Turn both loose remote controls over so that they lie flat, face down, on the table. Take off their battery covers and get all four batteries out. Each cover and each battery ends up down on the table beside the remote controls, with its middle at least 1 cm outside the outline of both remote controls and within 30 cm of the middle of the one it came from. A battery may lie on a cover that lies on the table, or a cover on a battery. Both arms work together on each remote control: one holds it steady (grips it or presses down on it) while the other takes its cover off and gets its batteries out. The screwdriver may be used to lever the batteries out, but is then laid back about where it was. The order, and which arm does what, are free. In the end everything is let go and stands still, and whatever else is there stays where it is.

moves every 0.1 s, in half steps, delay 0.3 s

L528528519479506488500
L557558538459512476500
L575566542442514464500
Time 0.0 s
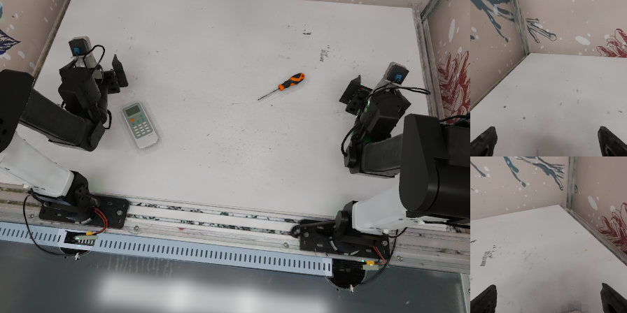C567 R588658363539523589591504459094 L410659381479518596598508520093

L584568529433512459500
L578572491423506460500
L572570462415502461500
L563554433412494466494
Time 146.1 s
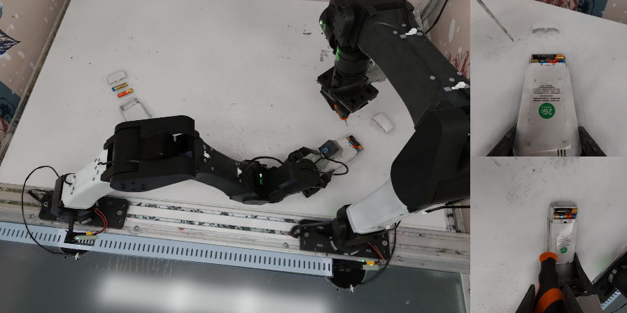C567 R559650337518598493554484417024 L557681320575543550555501416055

R507522487
R503516490
R501510492
R501510492
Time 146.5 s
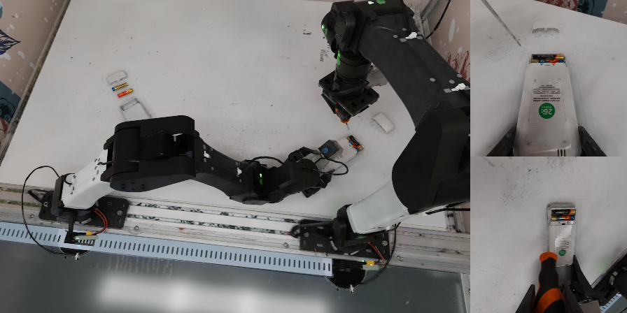C567 R560652336518598492553483417024 L557681320575543550555501416055

R501510490
R501510490
R501510490
R501510490
R501510490496496498490
R501508490
R501504494
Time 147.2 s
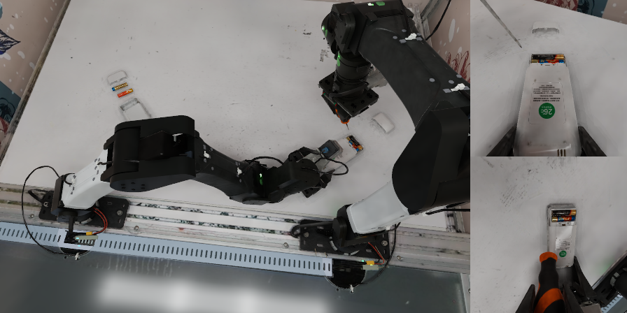C567 R560652336518598492553484417024 L557681320575543550555501416055

R502502496
R502502496
R500504496
R500504496
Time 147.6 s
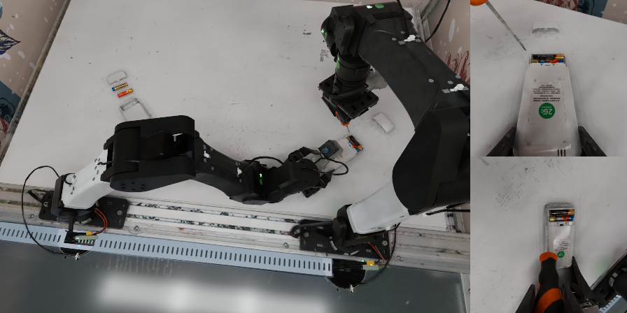C567 R561653335519598491553483417024 L557681320575543550555501416055

R500504496
R502504496
R502504496
R502502496
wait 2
R502506496
R504512496
R506516495
R504512500
R504506502
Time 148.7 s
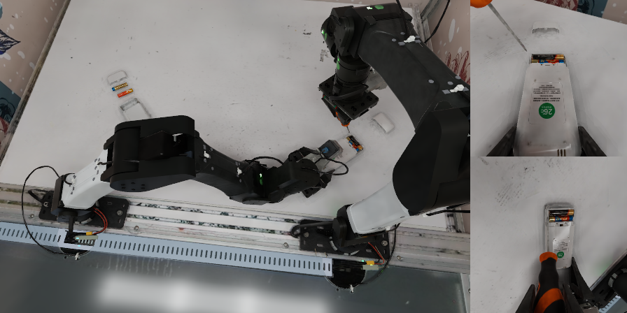C567 R561654334519598491553482417024 L557681320575543550555501416055

hold
hold
hold
hold
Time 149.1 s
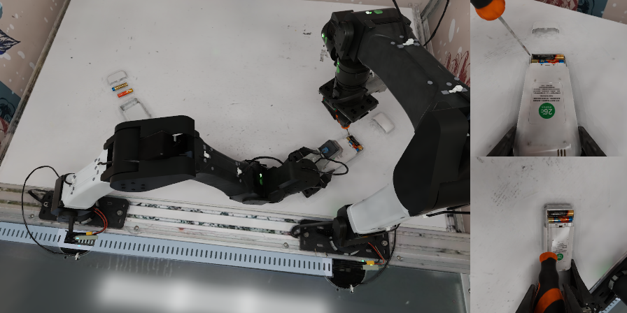C567 R561655334519598491554482418024 L557681320575543550555501416055

R502504498
R504504500
R504508500
R504510502
R504512502
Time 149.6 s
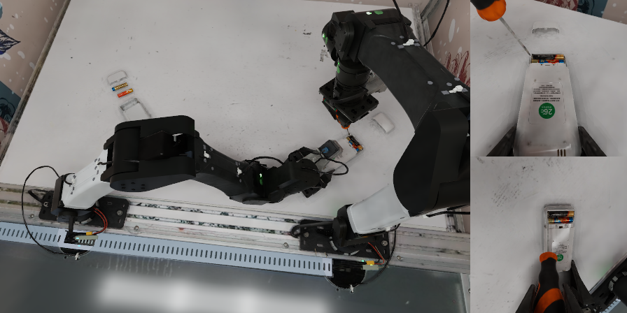C567 R562656334519598491554482418024 L557681320575543550555501416055

R502514504
R504514504
R502516504
R502512504
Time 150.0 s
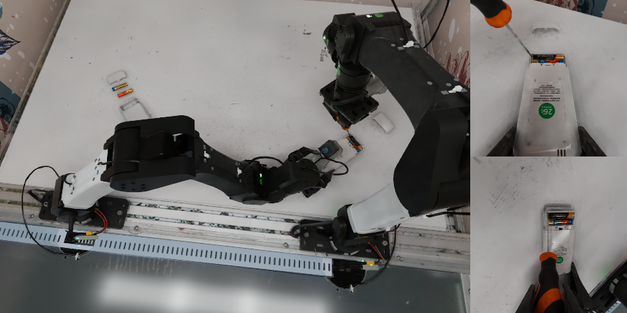C567 R562657334519598491554482418024 L557681320575543550555501416055

R502510504
R502510504
R502510504
R500510504
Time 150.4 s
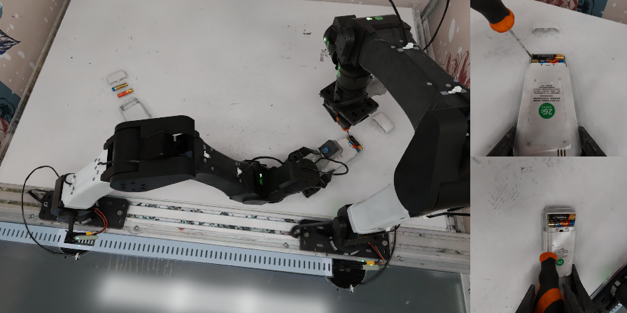C567 R563658334519598491554482418024 L557681320575543550555501416055

R500510504
R500510504
R500510504
R500510504
R500510504
R500508502
R502508502
R502508500
R502508500
R502506500
R502506500
R502506500
R502506500
R502506500
R502506500
R502506500
R500506500
R500506504492500499490
R499506510485500496490
R498506514481500492490
R498508514481500490490
R498508514483500490490
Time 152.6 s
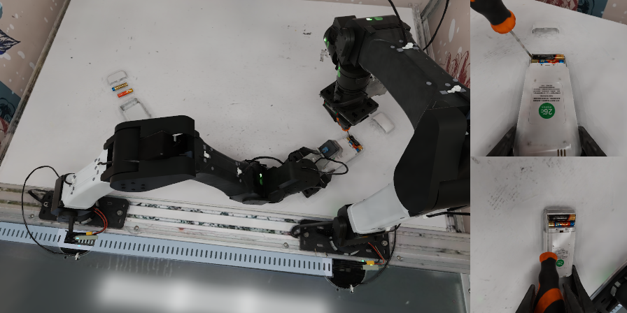C567 R563658334519598490554481418024 L557681320575543550555500416055

R497508512485500490490
R497508512485502490490
R497508512485502490490
R496508515485500490490
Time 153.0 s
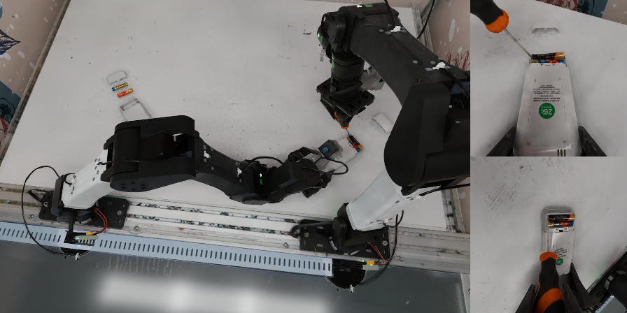C567 R562659336522596481554472420024 L557681320575543550555500416055

R496510515485500490490
R497510510491500491490
R499508508495500493490
R501508506
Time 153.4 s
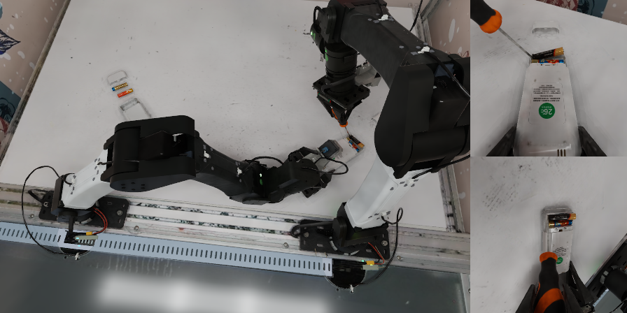C567 R561659338525593473552464422024 L557681320575543550555500416055

R501508506
R501508506
R501508506
R501508506
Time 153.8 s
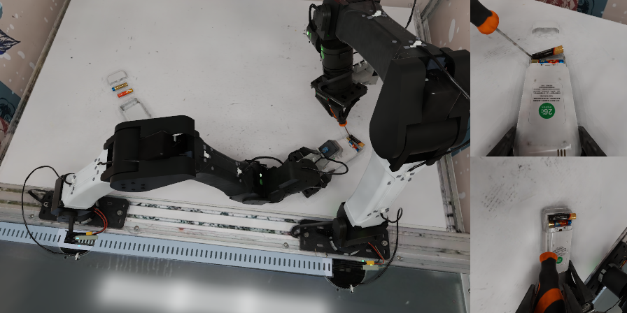C567 R561659339527592471551461423024 L557681320575543550555501416055

R501508506
R501508506
R501508506
R501508506
R501508506
R501508506
R497504506
R495500507
R491494505
R489488505502500498490
R486476500508500501490
R481466496513500505490
R479452488519500508490
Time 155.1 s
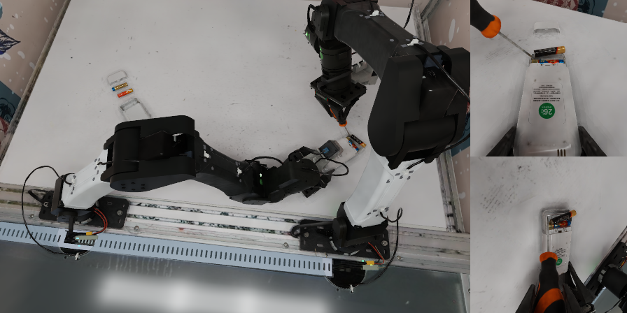C567 R561660339528591470551459424024 L557681320575543550555503416055

R478440482525500511490 L502500496496502496490
R484424466532500518490 L502502496496502496490
R492416451537500526490 L502500496496502496490
R513430436530500535490 L503500494496504496490
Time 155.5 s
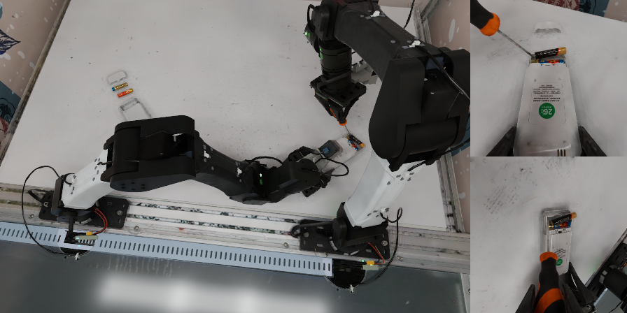C567 R561658339528592474551463422024 L557681321575543551555503417055

R531448432523498542490 L503500494496504496490
R524470447512496535490 L503500494496504496490
R520480449510490537490 L503500492496504496490
R513482454510486539490 L503502492496504496490
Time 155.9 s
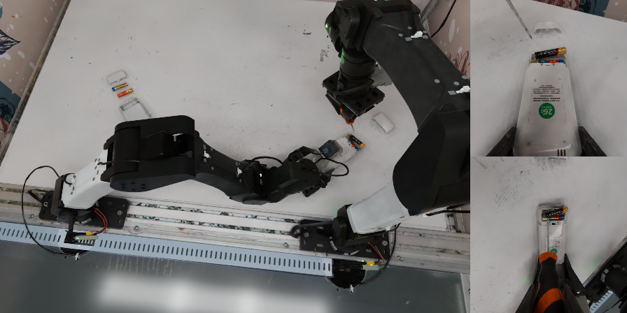C567 R564649332518598491552483416024 L557681321575543551555503417055

R513480456512488537490 L501500494
R510478461514488533490 L502500496
R500480466514484531490 L502502496
R496484466511486529490 L501500494
